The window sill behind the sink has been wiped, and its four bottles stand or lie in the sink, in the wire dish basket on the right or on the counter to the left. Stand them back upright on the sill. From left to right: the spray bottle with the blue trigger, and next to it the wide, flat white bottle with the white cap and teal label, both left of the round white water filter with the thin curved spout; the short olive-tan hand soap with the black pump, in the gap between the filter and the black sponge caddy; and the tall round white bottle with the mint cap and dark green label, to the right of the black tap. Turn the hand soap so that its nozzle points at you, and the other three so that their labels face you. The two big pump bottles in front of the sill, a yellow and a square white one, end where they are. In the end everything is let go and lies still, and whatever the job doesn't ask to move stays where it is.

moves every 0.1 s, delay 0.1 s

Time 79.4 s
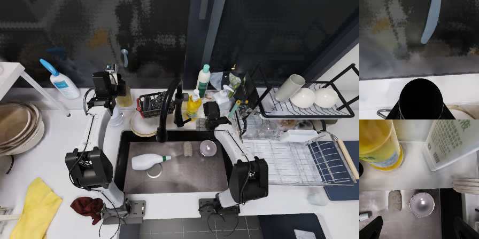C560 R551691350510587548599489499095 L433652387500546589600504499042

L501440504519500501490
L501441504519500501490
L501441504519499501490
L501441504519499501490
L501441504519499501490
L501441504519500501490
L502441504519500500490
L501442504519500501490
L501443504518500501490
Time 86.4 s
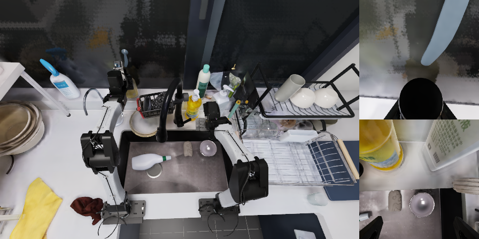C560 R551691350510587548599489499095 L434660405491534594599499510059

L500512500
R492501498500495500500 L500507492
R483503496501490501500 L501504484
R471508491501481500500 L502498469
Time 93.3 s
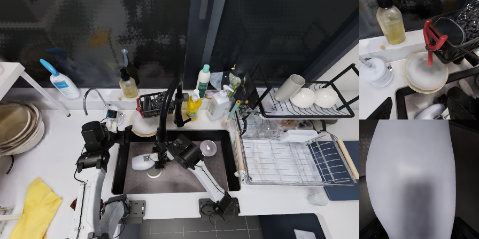C560 R470765318444583502481484597095 L445663332521552583597499476075

R499500503
R499500502
R499500502
R499500502
R500500503
R500500503
R500501502
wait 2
R500500501501501500460
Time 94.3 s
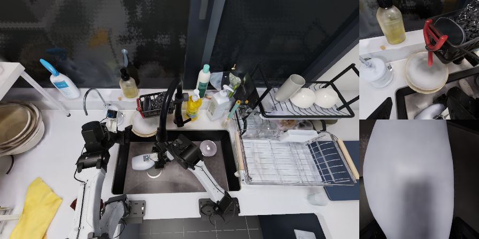C560 R470765319444582503481483597095 L445663332521552583597499476075

R500500501501501500460
R500500502501501500460
R501500502501501500460
R501500502501501500460
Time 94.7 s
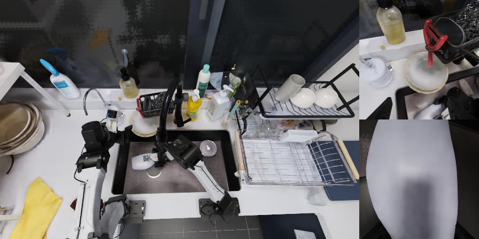C560 R469765318444583503481484597078 L445663332521552583597499476075

R501499502501501500460
R497486503502501503490
R494472505504500505490
R496453503504499508490
R496434501505499510490
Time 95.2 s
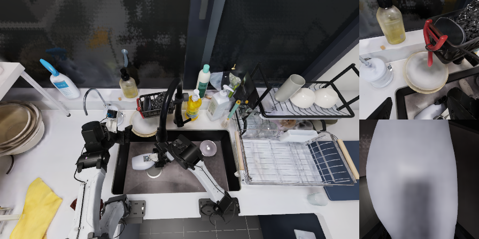C560 R471765318444583504482483597078 L445663332521552583597499476075

R499427500499504510490
R497424504495510512490
R497432507487518512490
R502444503480523510490
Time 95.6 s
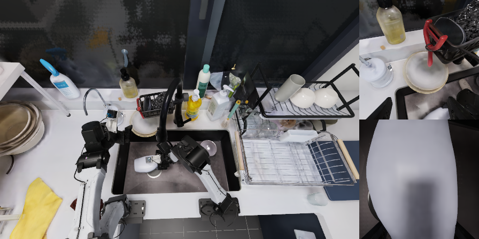C560 R477755312447585501487491599078 L445663332521552583597499476075

R507455498474526508490
R509460492471527507490
R507459489469527507490
R504457490469528508490
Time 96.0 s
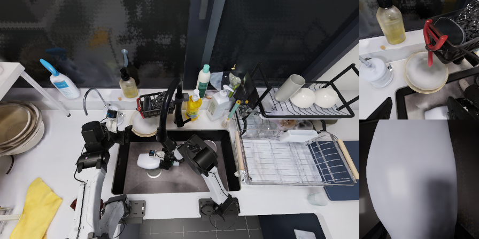C560 R484750310451587495515514598077 L445663332521552583597499476075

R502455492470529509490
R502455492470529509490
R502455491469529508490
R502456490469529507490
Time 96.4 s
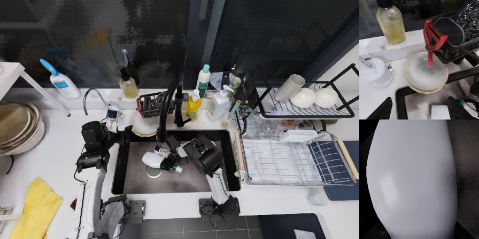C560 R491746306452586484546540580077 L445663332521552583597499476075

R502456490468529507490
R502455490468530507490
R503455490468530507490
R503454490468530507490
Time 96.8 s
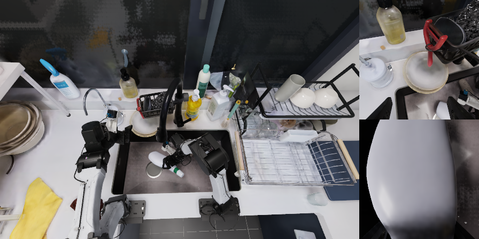C560 R496741303451583474569555546077 L445663332521552583597499476075

R503454490468530507490
R502454490467530506490
R502455491467531506490
R502455491466531506490
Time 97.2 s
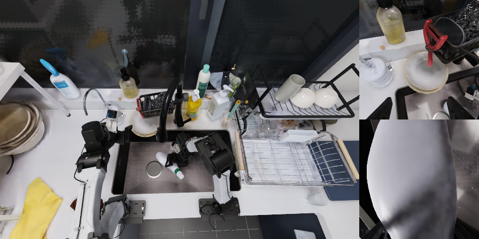C560 R502735300445577467582558498077 L445663332521552583597499476075

R503455492465531506490
R503455493465531505490
R503456494464531505490
R503456494464532505490
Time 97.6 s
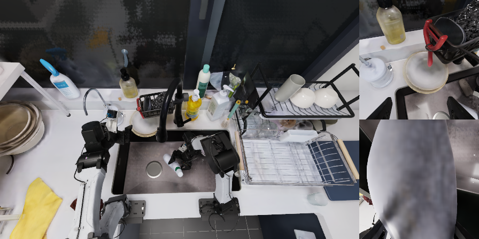C560 R505731299439570464578548461077 L445663332521552583597499476075

R504458495463532505490
R505459495462532505490
R504462496463531505490
R503464495464530505490
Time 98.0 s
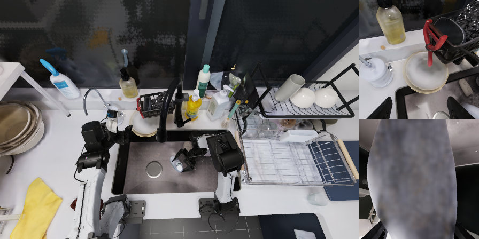C560 R510727299431563464562526426077 L445663332521552583597499476075

R502471495468526505490
R500477496471522506490
R498482498479517507490
R496487498485512509490
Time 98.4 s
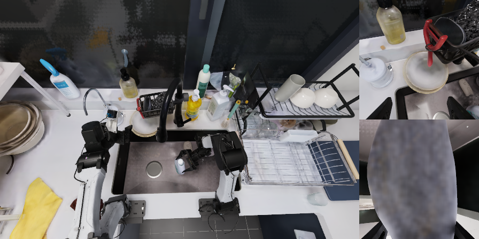C560 R513726299426558466544504410077 L445663332521552583597499476075

R494487497489508509490
R493484497492506510490
R493481497494506510490
R493479497494505510490
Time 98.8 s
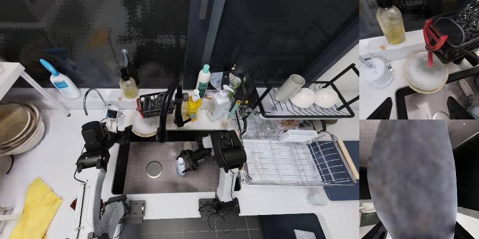C560 R513728299424556467539498408077 L445663332521552583597499476075

R494479496494505510490
R494478497494504510490
R494478497494504510490
R494478497494505510490
R492481498493506511490
R491483499493507512490
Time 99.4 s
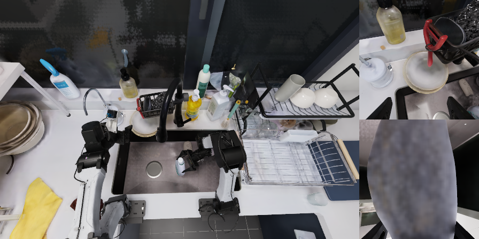C560 R513729300424556467539499408077 L445663332521552583597499476075

R490488500493509513490
R490492500492509514490
R491494499493508513490
R492495500495506511490
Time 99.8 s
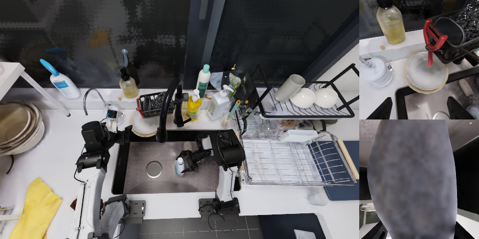C560 R512731300422554469535498406077 L445663332521552583597499476075

R494493501497505509490
R495493501497504508490
R498495500498502505490
R500499499499501502490
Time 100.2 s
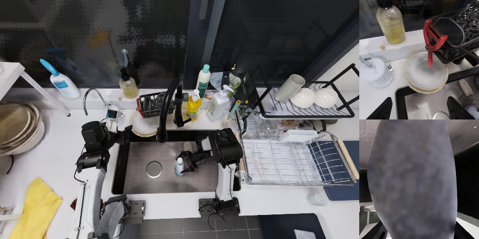C560 R511734300420553471533497406077 L445663332521552583597499476075

R503504499501499499490
R505509500502498496490
R505509500502499496490
R505508500502499496490
R506508501502499496490
R506508500502499496490
R506507501502499496490
R505507501502499496490
R506507501502499496490
R506507501502499496490
R504504500501500498519 L500500500500500500495
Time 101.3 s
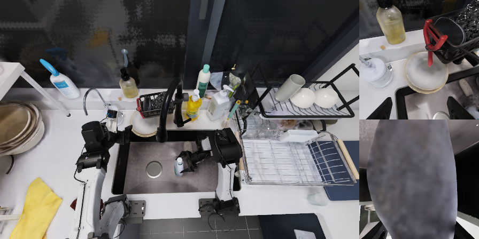C560 R511734300420552471533497406077 L445663332521552583597499476075

R502500500500500500519 L500500500500500500495
R502500500500500500517
R502498498
R508494499 L505505498501504500500
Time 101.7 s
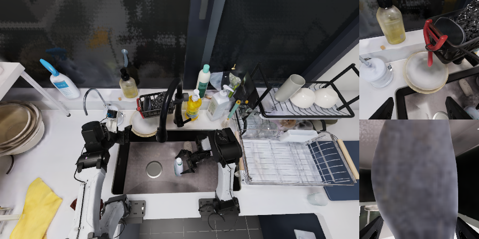C560 R511735301420553471533499406094 L445663332521552583597499476071

R513490501 L509510496501508499500
R524483503 L519519493501517498500
R533477504497500498500 L527523491503524497500
R540470504499497498500 L539531487504532494500
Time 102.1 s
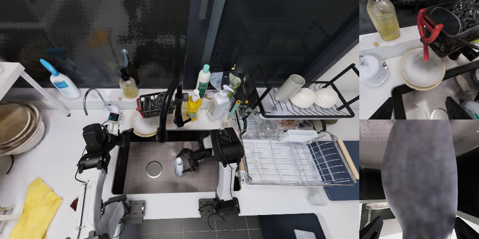C560 R516733305419553474531500405094 L448669329530553580594497467071

R541464500500494497500 L548538482505539492500
R536461499509487494500 L555540477506543490500
R530460499518482490500 L559537473508546489500
R524462501527476486500 L559532470511546487500
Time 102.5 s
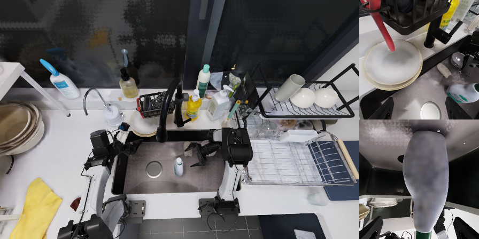C560 R526726310422558475535506406094 L459684323556551565579489440071

R522464504533473484500 L559531467513546486500
R521467509537472482500 L556531464514543484500
R521470512539471481500 L554530462515541482500
R523470517540472480500 L552529462515538481500
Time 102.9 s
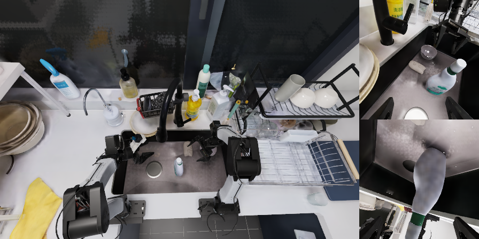C560 R532714316439578485560534428094 L478700312587538532541482411071

R524469524542472479500 L550528463516536481500
R524469526541474479500 L547524466515532482500
R522469525539476480500 L544521470514528482500
R519474519532480483500 L535513480512520487500
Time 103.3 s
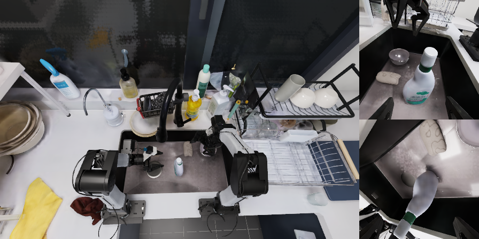C560 R537707321453588503579543457094 L492711302597525506510485402071

R516480513525483485500 L527508488510513490500
R512489504516487488500 L519500498508506494500
R509495498510490491500 L515499503506503496500
R507497497506494494500 L512497505503501497500
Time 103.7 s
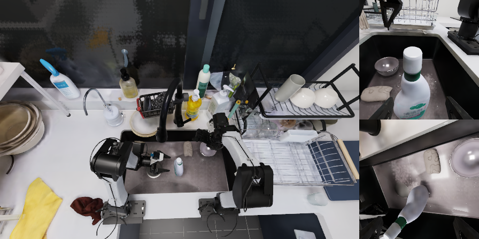C560 R540701326463591518589541479094 L500715299598519495496496400071

R505496497505496496500 L509498505502500498500
R504495498504497497500 L506500502
R503495498504498497500 L504502500
R503495498504498498500 L502504498497500501500
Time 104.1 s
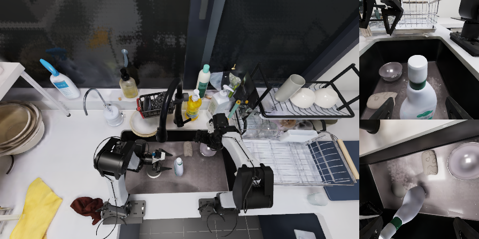C560 R541701326464592518591539482094 L503714302599516496496502400071

R502495498503498498500 L502505496496501501500
R502495497503498498500 L502506495495501501500
R502495497503499498500 L502505495495501501500
R502495497503499498500 L502505495495501501500
R502495497503499499500 L501505495495501501500
R502495497503499499500 L501505495495501501500
R502494497503499499500 L501505495496501501500
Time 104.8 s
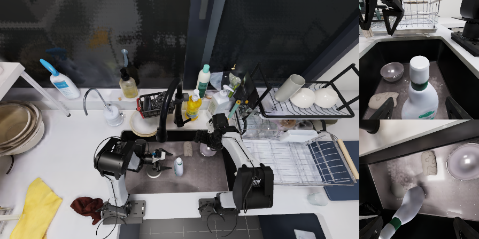C560 R541702326465592519591538483094 L503714302599517497496502400071

R502494497503499499500 L502505495496501500500
R502494497503499499500 L502504495496501500500
R502494497503499499500 L502504495496501500500
R502494497503499499500 L501505494496501501500
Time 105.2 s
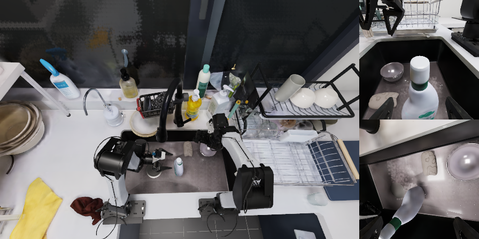C560 R541702326465592519591538483094 L503713302599517497497502400071

R502494497503499499500 L501505494496501501500
R502495498502499499500 L501505494496501501500
R502498499 L501505494496501501500
R502501499 L501505494496501501500
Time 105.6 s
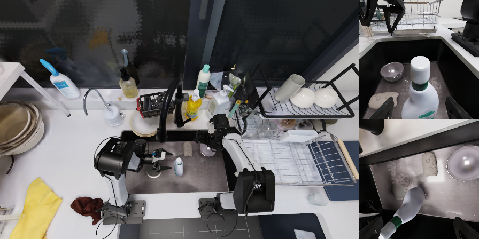C560 R541700325465591521591538485094 L503713302599517497497502400071

R502502499 L501505494496501501500
R502502499 L501505494496502501500
R502502499 L501505494496502501500
R501502499 L501504495496501500500
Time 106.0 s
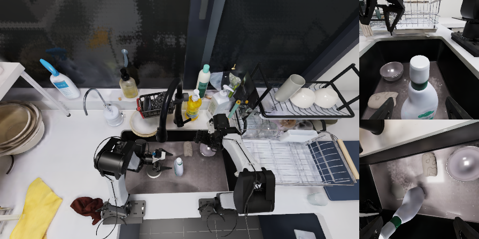C560 R541700326465591521591538485094 L503714302598517497497501400071

R501502499 L502502497
R501502499 L502502497
R501502499 L502503496
R501501499 L501504496
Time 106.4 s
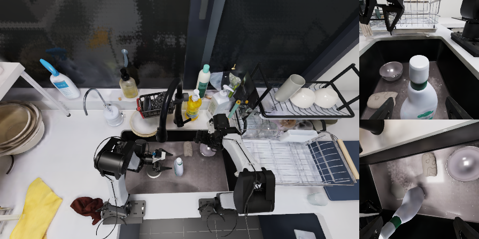C560 R541700326465591521591538485094 L503714302598517497497501400071

R501501499 L501504496497501500500
R501501499 L501503496497501500500
R501501499 L501503496
R501501499 L503505495497501501500
L504507494497500501500
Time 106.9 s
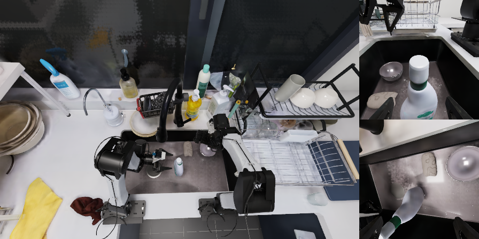C560 R542700325465591521591538485094 L503714302599517497496501400071

L508508494497499501500
L511508496497497501500
L518506499499496501500
L523503503501495500500
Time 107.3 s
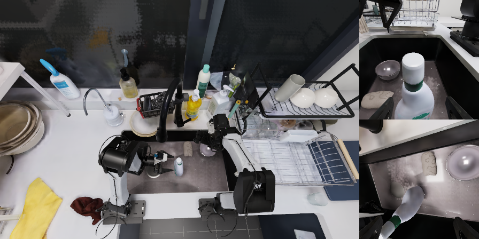C560 R542700325465592520591538485094 L505716299598518497497498400071

L525500508503496499500
L524497511503496498500
L518495513503496498500
L514495512503496498500
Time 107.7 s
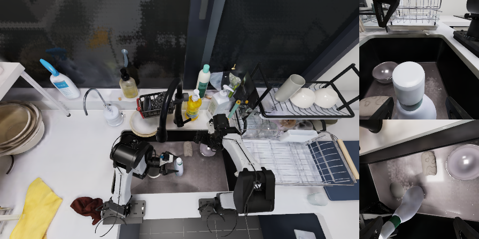C560 R542700325466592520591538485094 L513717300598518498498500400071

L508497508501497499500
L504500505
L503501503
L502501502
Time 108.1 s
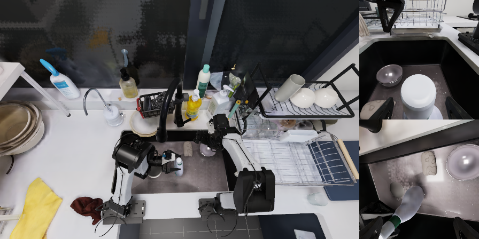C560 R542700325466592520591538485094 L515716301598518501500501400071

L502501502
L502501502
L502501501
L502501501
L502501502
L502501501
L502501501
L502501501
L502501501
L502501501
L502501501
L501501501
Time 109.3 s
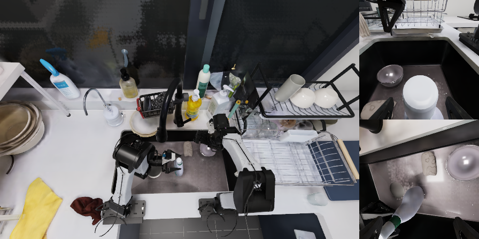C560 R542700325465592520591538485094 L515716302598518501501501400071

hold
hold
hold
L500501500500500500460
L500501500500500500460
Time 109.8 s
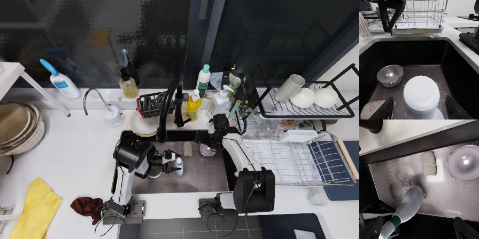C560 R542700325465592520591538485094 L515716302598518501501501400053

L500501500500500500460
L500500500500500500467
L500501500500500500469
L500501500500500500469
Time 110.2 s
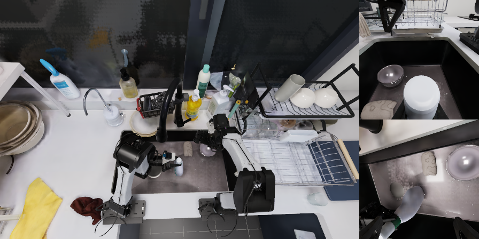C560 R542700325465592520591538485094 L515716302598518501501501400032

L500500500500500500469
hold
L501490500501501499490
L501479500503501498490
L502462501506502496490
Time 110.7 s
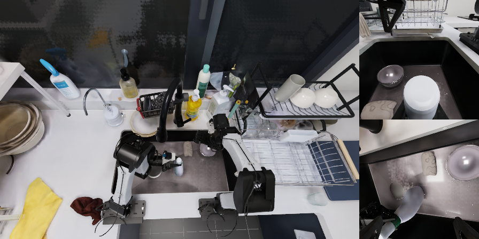C560 R542700325465592520591538485094 L515716302598518501501501400032

L503445502509503494490
L498444501512505493490
L492452500512505494490
L474474495508505496490
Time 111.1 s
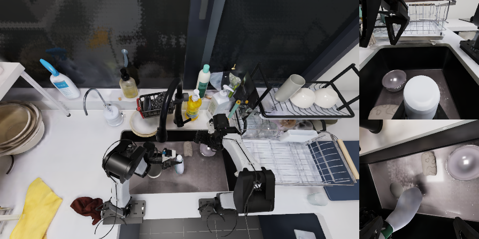C560 R542700325465592520591538485094 L515705304599516503502505400032

L458490492506505496490
L444487495505500494490
L438476498506498490490
L441456504508494488490
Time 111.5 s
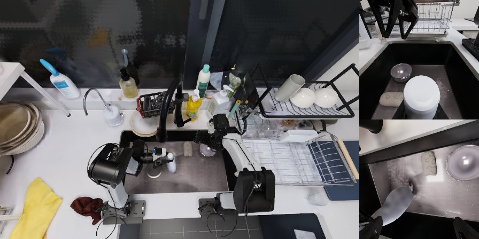C560 R542700325465592520591538485094 L500706306598518511511501401032

L445443508509493488490
L449436508507491489490
L450434507503490490490
L450433507501489490490
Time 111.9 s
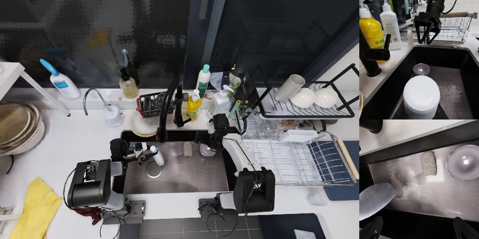C560 R542700325465592520591538485094 L480694313594512533533505406032

L450433506500488491490
L450433503500487492490
L450434501499486493490
L449435498500486493490
